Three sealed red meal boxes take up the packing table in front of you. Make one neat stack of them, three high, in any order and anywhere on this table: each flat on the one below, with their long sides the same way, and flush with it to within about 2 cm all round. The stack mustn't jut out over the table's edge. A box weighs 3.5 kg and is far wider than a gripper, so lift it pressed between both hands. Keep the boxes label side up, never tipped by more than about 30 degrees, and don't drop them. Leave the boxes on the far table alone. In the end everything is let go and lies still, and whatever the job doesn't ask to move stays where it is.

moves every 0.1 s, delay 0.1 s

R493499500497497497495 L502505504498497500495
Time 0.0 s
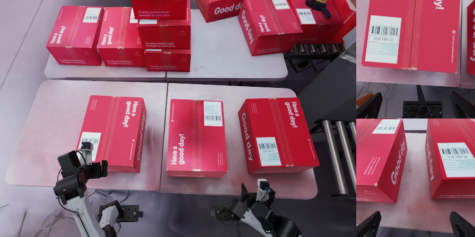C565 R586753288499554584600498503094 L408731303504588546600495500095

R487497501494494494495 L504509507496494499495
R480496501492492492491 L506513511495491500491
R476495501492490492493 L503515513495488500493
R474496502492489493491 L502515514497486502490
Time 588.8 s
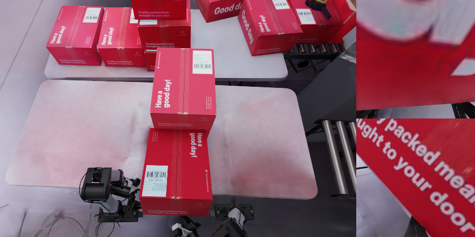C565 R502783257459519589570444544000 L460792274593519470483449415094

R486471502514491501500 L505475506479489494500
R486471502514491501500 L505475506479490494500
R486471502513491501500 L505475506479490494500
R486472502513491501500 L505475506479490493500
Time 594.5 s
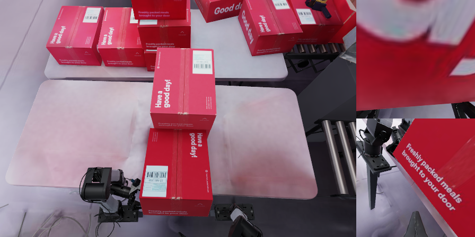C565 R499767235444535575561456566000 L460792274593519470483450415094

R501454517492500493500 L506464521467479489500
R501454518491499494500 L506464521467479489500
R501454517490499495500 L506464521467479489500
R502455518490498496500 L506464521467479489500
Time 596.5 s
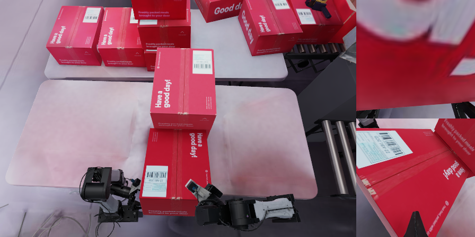C565 R517726279458574553560479577000 L460792274593519470483449416094

R513492509496490502500 L506464521467479489500
R515491509498489502500 L506464521467479489500
R515491507500487502500 L506464521467479489500
R523493514502489500500 L506464521467479489500
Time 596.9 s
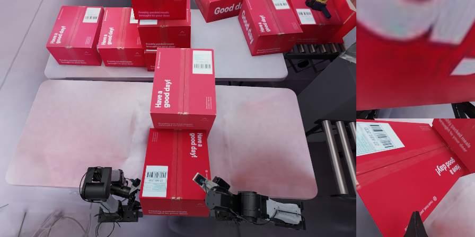C565 R525725285459577550557479579000 L460792274593519469483449416094

R527492513504488500500 L506464521467479489500
R526494507506486499500 L506464521467479489500
R525497505506485497500 L506464522468479489500
R522503501506485495514 L506464522468479489500
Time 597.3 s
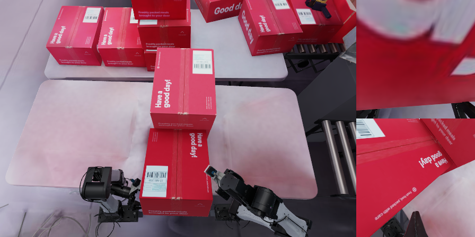C565 R537725292463577551557475579000 L460792274593518469483449416094

R522504501505486495511 L506463522468479489500
R516511499503484495521 L506463522468479489500
R513513499502484496512 L506463522468479489500
R505519499500482498520 L506463522468479489500
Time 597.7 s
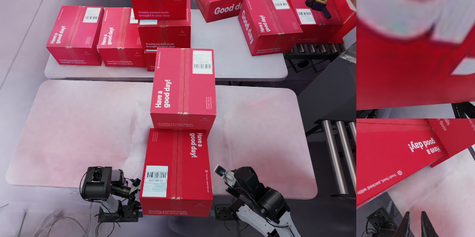C565 R549730294471581551553469579020 L460792274593518469483449416094

R497523500499481500514 L506463522468479489500
R490527505497480504520 L506463522468479489500
R485528510496480508514 L506463522468479489500
R483519513499483511508 L506463522468479489500
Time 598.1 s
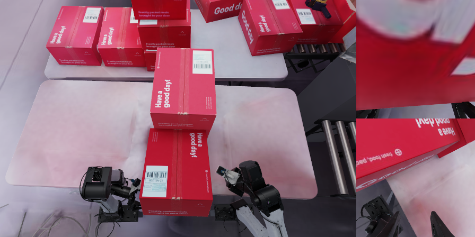C565 R554743294473588540545475586046 L460792274593518469483449416094

R480519518500483515514 L506463522468479489500
R480520522501484518513 L506463522468479489500
R481522524500486519507 L506463522468479489500
R482523526502486521514 L506463522468479489500
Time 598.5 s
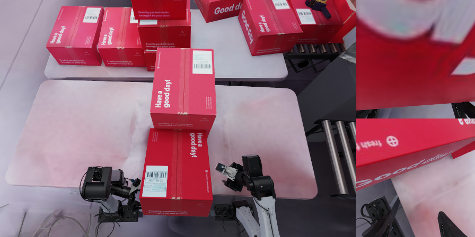C565 R553755297464589527540489591062 L460792274593518469483449416094

R482522527504487522514 L506463522468479489500
R485520526505489522507 L506463522468479489500
R486520526507491523513 L506463522468479489500
R487522526508492525513 L506463522468479489500
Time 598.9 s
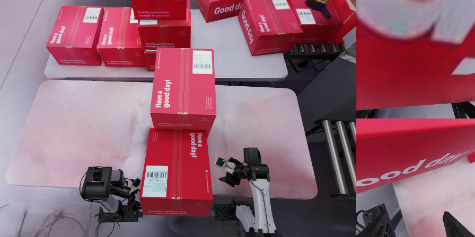C565 R552768303450585515535504593079 L460792274593518469483449416094

R489519524509493524508 L506463522468479489500
R489521522510494525506 L506463522468479489500
R489522520512495525506 L506463522468479489500
R489520516512496524500 L506463522468479489500
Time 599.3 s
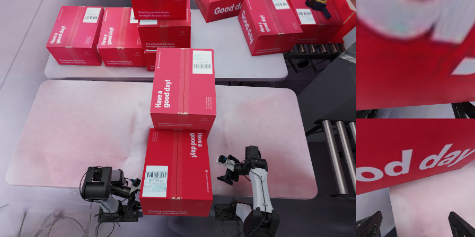C565 R552780307435575511532514594092 L460792274593518469483449416094

R488519512512497524500 L506463522468479489500
R487520509513498525500 L506463522468479489500
R488517506513499523500 L506463522468479489500
R486516501513500523500 L506463522468479489500
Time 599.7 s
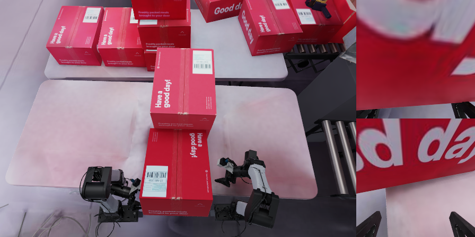C565 R550792305422562508527521594094 L460792274593518469483449416094

R485511500515501523500 L506463522468479489500
R485510498514502522500 L506463522468479489500
R489501504514503517500 L506463522468479489500
R491496506514504515500 L506463522468479489500
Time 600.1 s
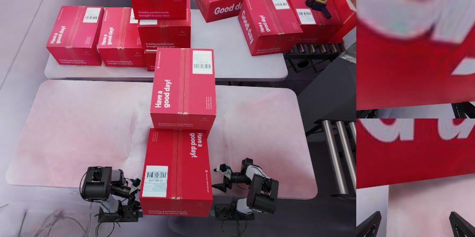C565 R546800300413549508523525594094 L460792274593518469483449416094

R491493505514504514500 L506463522468479489500
R491495501510504515500 L506463522468479489500
R491495500509504514500 L506463522468479489500
R493493503509504512500 L506463522468479489500
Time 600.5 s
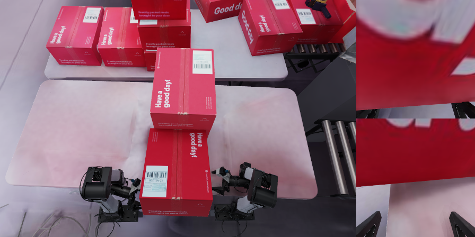C565 R544802297409541510521523595094 L460792274593518469483449416094

R494492504510505511500 L506463522468479489500
R495492505509505510500 L506463522468479489500
R495492504508505511500 L506463522468479489500
R495493504507504510500 L506463522468479489500
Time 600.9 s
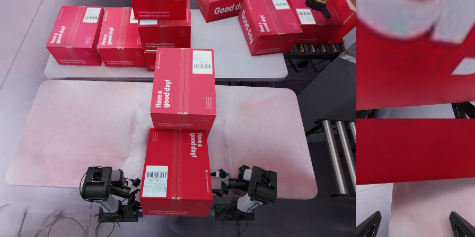C565 R542804295408536512521522595094 L460792274593518469483449416094

R496491506507504509500 L506463522468479489500
R497490508507504508500 L506463522468479489500
R498489509507504507500 L506463522468479489500
R499489509506504507500 L506463522468479489500
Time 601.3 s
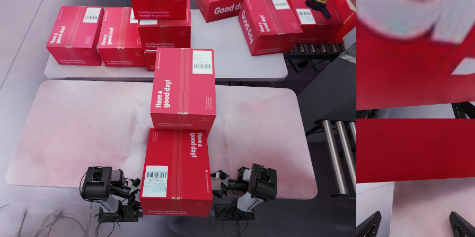C565 R542804294407534513521522595094 L460792274593518469483449416094

R499489508506504507500 L506463522468479489500
R499489508505504507500 L506463522468479489500
R498489508505504507500 L506463522468479489500
R498489508505504507500 L506463522468479489500
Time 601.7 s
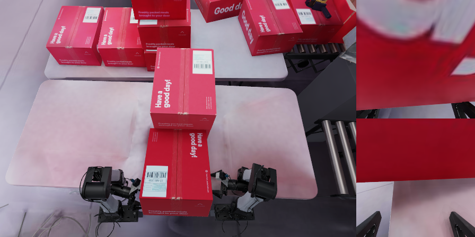C565 R542804294407533513521521596094 L460792274593518469483449416094

R499489508505504507500 L506463522468479489500
R499489508504504507500 L506463522468479489500
R499489507504504507500 L506463522468479489500
R499488508504504506500 L506463522468479489500
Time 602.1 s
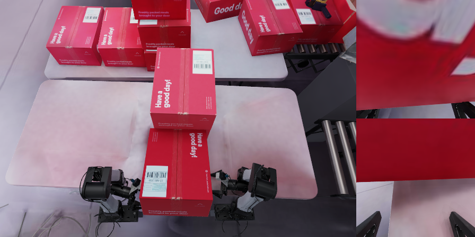C565 R542804294407533513521520596094 L460792274593518469483449416094

R499488508504504506500 L506463522468479489500
R499488508504504506500 L506463522468479489500
R499488508504504506500 L506463522468479489500
R499488508504504506500 L506463522468479489500
R499488508504504506500 L506463522468479489500
R499489507504504506500 L506463522468479489500
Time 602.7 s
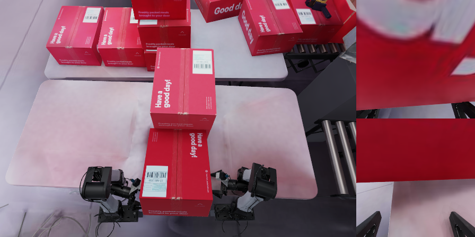C565 R542804295406532514521520596094 L460792274593518469483449416094

R499491506503503505500 L506463522468479489500
R499494503502502503500 L506463522468479489500
R500496502 L506463522468479489500
R500497502 L506463522468479489500
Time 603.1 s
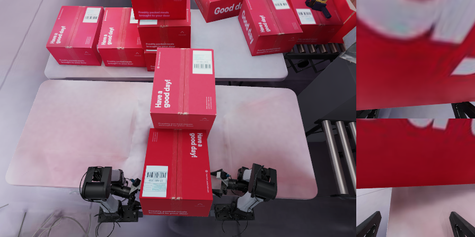C565 R541802296406529517522518596094 L460792274593518469483449416094

R500498501 L506463522468479489500
R500498501 L506463522468479489500
R500498501 L506463522468479489500
R500498501 L506463522468479489500
R497497504501501502500 L506463522468479489500
R494496506501502503500 L506463522468479489500
R491498506501501503500 L506463522468479489500
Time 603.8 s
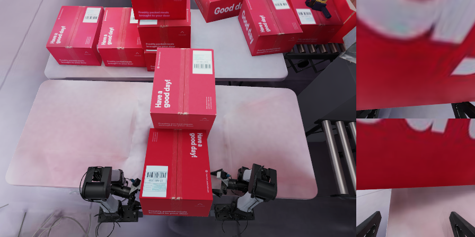C565 R541802296406528518523518596094 L460792274593518469483449416094

R490499507 L506463522468479489500
R490500508500500503500 L506463522468479489500
R490499509 L506463522468479489500
R491501509 L506463522468479489500
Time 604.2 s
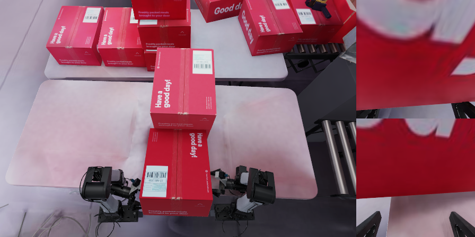C565 R538801296405526517522519596094 L460792274593518469483449416094

R492503510 L506463522468479489500
R493504512 L506463522468479489500
R493503513503501501500 L506463522468479489500
R493501512503501501500 L506463522468479489500
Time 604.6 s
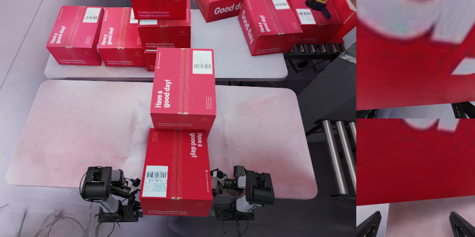C565 R536803297405526517523520595094 L460792274593518469483449416094

R492499512503501502500 L506463522468479489500
R492496511503501502500 L506463522468479489500
R492494510503501502500 L506463522468479489500
R493496510 L506463522468479489500
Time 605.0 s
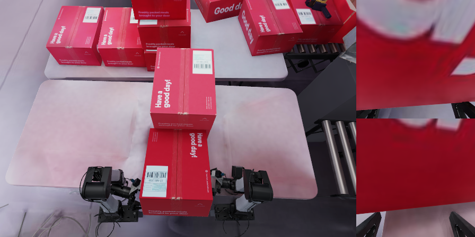C565 R534803298404524517522520595094 L460792274593518469483449416094

R494498510503501501500 L506463522468479489500
R494499511503501500500 L506463522468479489500
R494500510503502500500 L506463522468479489500
R494500509503502499500 L506463522468479489500
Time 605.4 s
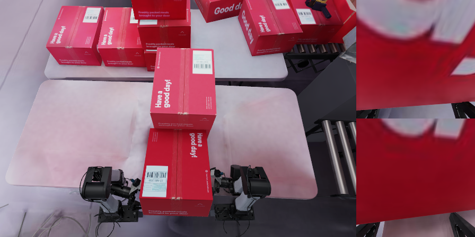C565 R532802299404521517521521595094 L460792274593518469483449416094

R494499509503503499500 L506463522468479489500
R494498510503503499500 L506463522468479489500
R494497509503503499500 L506463522468479489500
R496495509503503499500 L506463522468479489500
